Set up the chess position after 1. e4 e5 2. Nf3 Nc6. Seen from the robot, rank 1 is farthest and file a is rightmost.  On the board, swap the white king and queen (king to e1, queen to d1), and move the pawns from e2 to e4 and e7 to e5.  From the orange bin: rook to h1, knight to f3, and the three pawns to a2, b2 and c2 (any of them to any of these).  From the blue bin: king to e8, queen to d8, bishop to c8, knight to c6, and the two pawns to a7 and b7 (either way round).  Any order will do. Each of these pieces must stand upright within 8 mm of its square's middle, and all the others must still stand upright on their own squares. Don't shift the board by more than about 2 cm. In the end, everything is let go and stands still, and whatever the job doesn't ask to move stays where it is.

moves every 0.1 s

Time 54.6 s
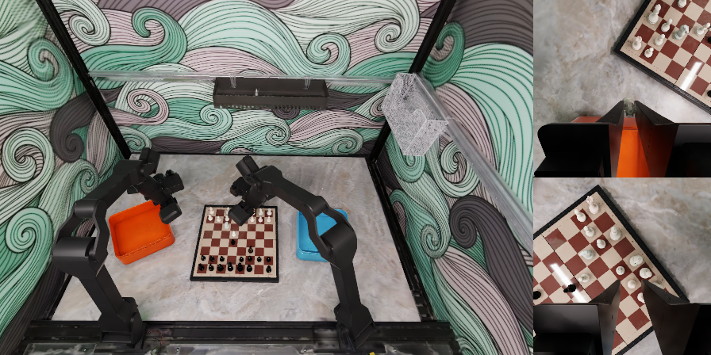C549 R482698382473594520559499581024 L423694380528594516553499415010

R486503528501485499500
R493508515500492500500
R498507505
R498502502
hold
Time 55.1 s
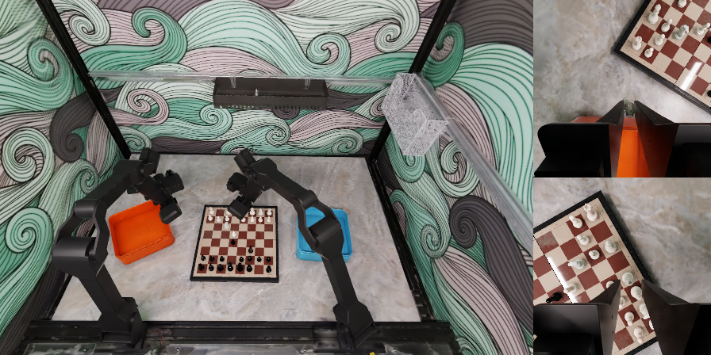C549 R479700387471594517550500587024 L423694380528594516553499415010

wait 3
R500508501
R500514501
R500520500
R500522500
R500514501
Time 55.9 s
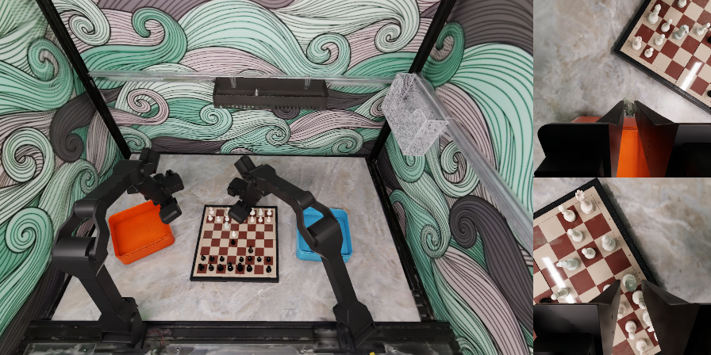C549 R479708387471594517550500587024 L423694380528594516553499415009

R500508500
R499502500501500500483
R500502500501500500483
R500501500500500500494
hold
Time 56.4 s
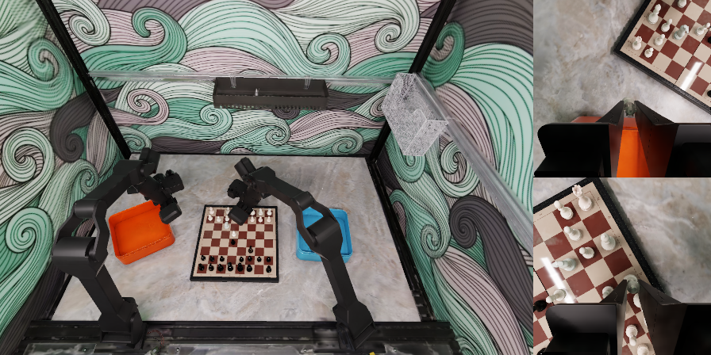C549 R479709387471594517550499587010 L423694380528594516553499415009

R497492500500503500500
R494483500500506501500
R485472499500514501504
R479467499499520501500
R481479498499516501500
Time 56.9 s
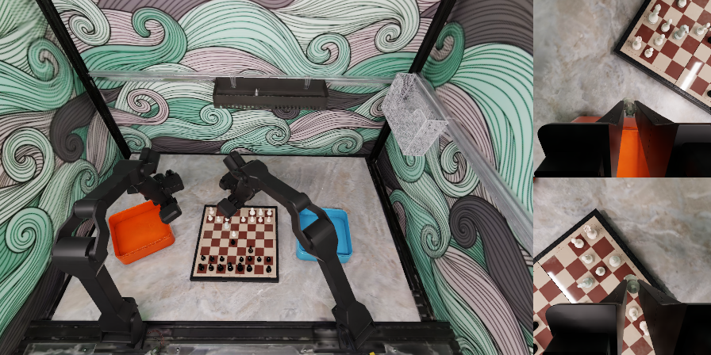C549 R472698387474594523566500575010 L423694380528594516553499415009

R489494500500510500500
R497502501500504500500
hold
hold
hold
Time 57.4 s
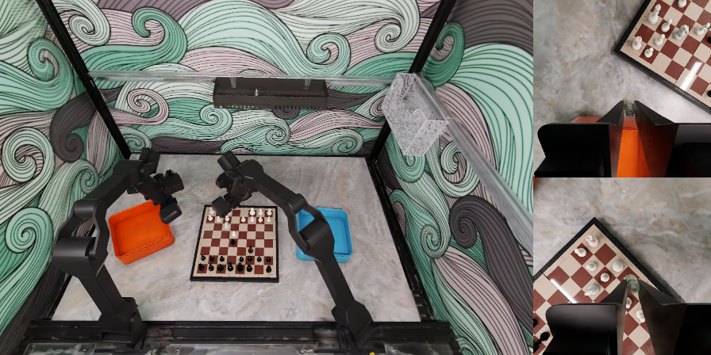C549 R471698387476594524570499571010 L423694380528594516553499415009

hold
R500506500
R500511500
R500518501
R500521502
R500520501
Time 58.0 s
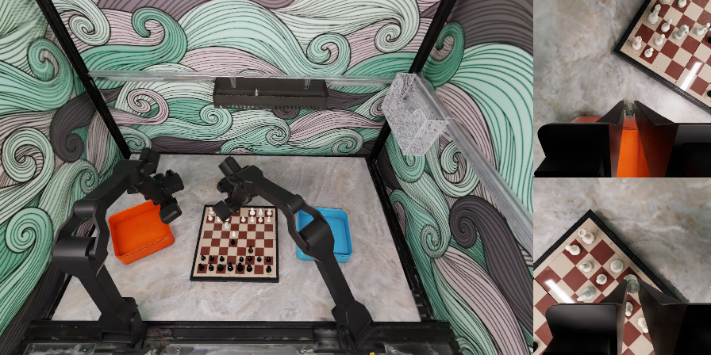C549 R471705387476594524570499571010 L423694380528594516553499415009

R500516500
R499510500
R500505501
R500502500500501499514
R500501499500500499514
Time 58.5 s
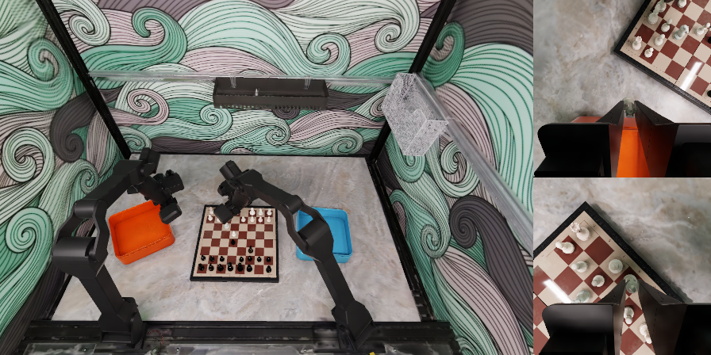C549 R471709387476594524570499571020 L423694380528594516553499415009

R500500500500500500510
hold
R500492500
R500485500
R504464499 L504494500
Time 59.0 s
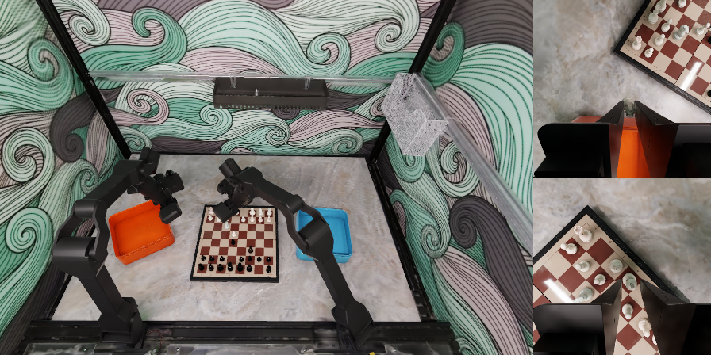C549 R471705387477594524570499571021 L423693380528594516553499415009

R508447497 L507488501500501500500
R523441491501501501500 L526491504500505500500
R537445487 L542496506500508500500
R553469482501501501500 L561501509500511499500
R562487479502501501500 L570501511500512499500
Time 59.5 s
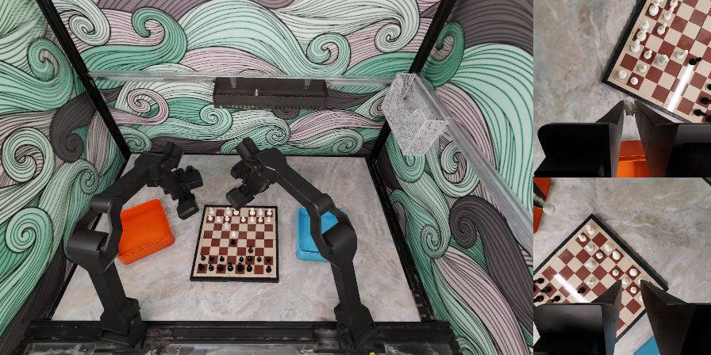C549 R488681382475593526572499570021 L443691382531594513542499409009

R567501478 L575504511500513500500
R567504478502501501500 L577506511500514500500
R566506478502501502500 L570506511500513500500
R565508478502501502500 L562506510501512500500
R556508481 L541505507501507500500
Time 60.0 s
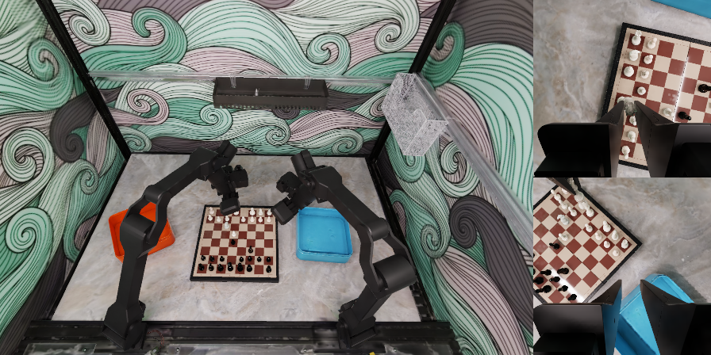C549 R521682371473592530573499568021 L477695387533594506521499402009

R548508484501501501500 L525504504500504500500
R528505490 L509502502
R514503495 L502501501
R504500498
R502500499
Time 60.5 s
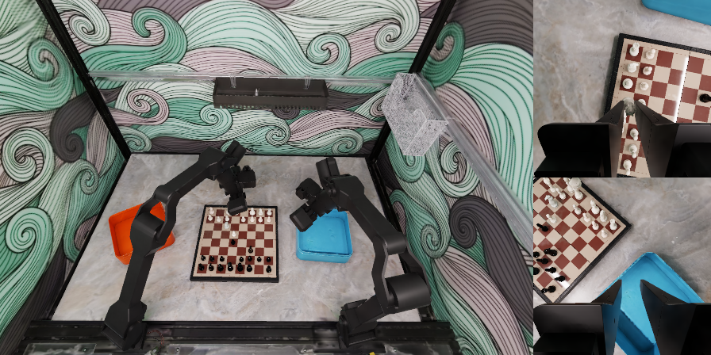C549 R532684368472591531574500568021 L481696388533594505519499402009

hold
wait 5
L500507500
L501514500
L501523500
L501528501
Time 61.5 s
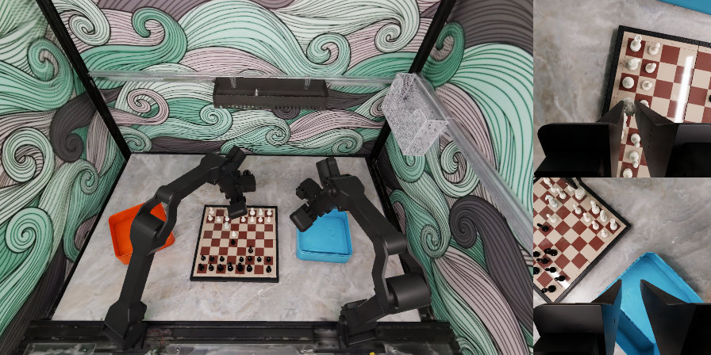C549 R532683368472591531574500568021 L481703387532594505519499402009

L501525501
L501520501
L500512500
L500507500
L501502500501500500514
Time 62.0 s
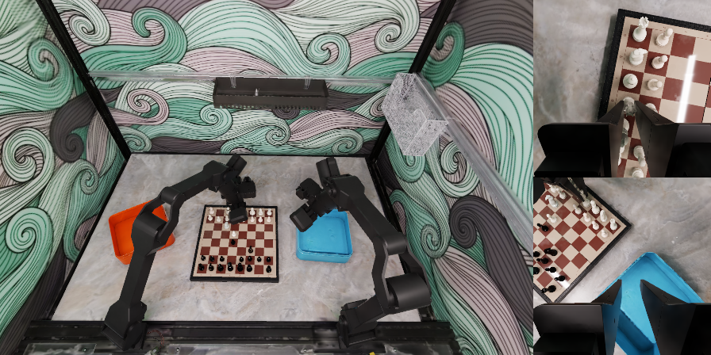C549 R532683368472591531574500568021 L481710387533594505519499402011

L500501500501500500514
L500501500500500500510
hold
L500492500
L500485500
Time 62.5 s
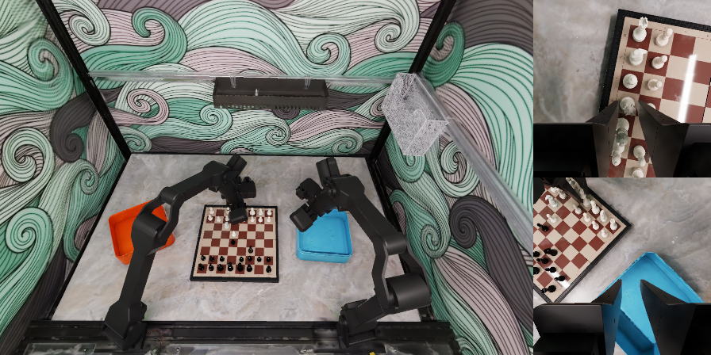C549 R532683368472591531574500568021 L481709387532594506519499402022

L499464499
L499446499
L491439495500497499500
L483442493500494499500
L467462489500487498500
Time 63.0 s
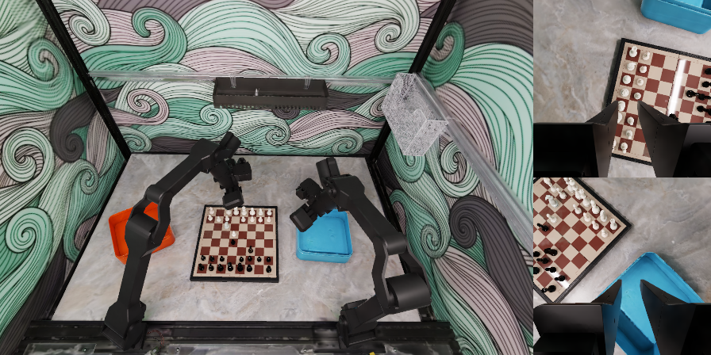C549 R532684368472591531573500568021 L476683386533594508525499403022

L454482485500482498500
L443498483500478498500
L438501483501476498500
L437503482501475497500
L437504481501475497500
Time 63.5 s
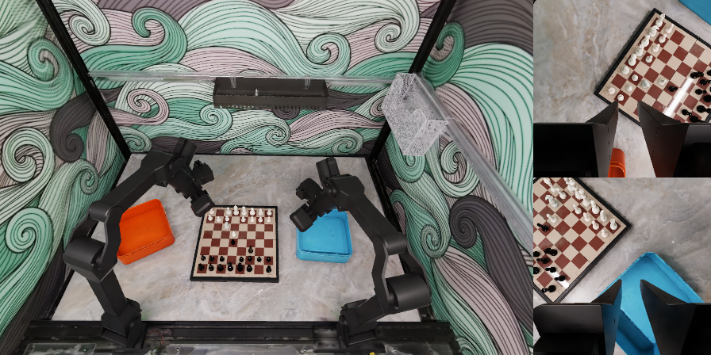C549 R532684368472591531573500568021 L447681378530593522561499420022

L437506481501476498500
L437507481502476498500
L448506485502480499500
L458504488501484499500
L476502492501491499500
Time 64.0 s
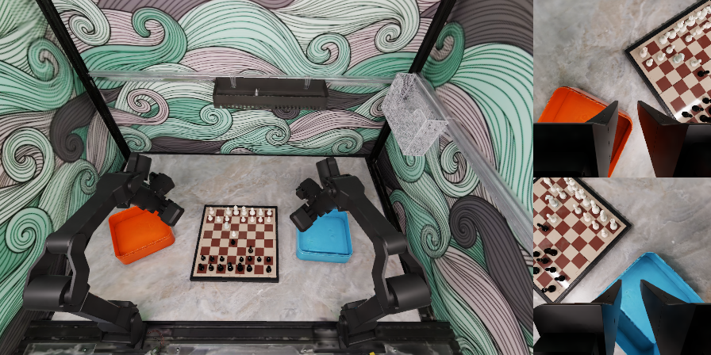C549 R532684368472591531573500568021 L420683371523592533584499446022

L487501496501495499500
L497500499
hold
hold
hold
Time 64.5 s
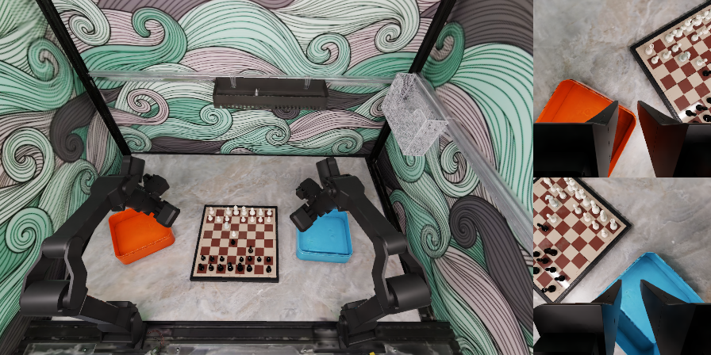C549 R532684368472591531573500568021 L418683371522591535585499448022

hold
hold
hold
hold
hold
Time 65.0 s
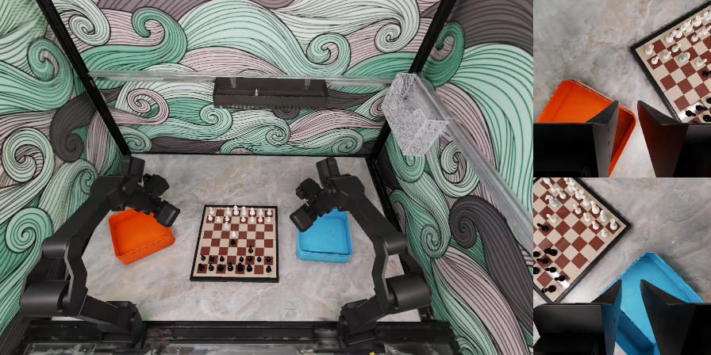C549 R532683368472591531573500568021 L418683371522591535585499448022

hold
hold
hold
hold
hold
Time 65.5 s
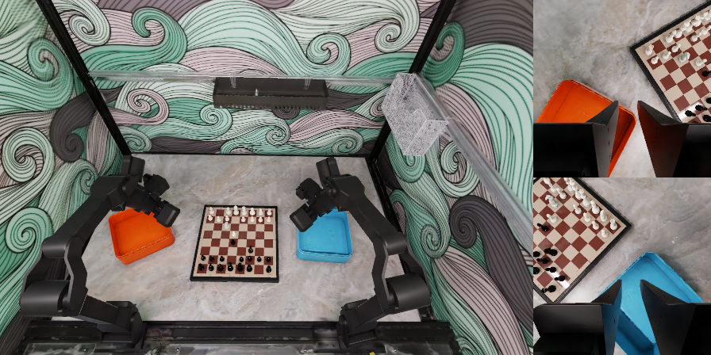C549 R532683368472591531573500568021 L418683371522591535585499448022

done
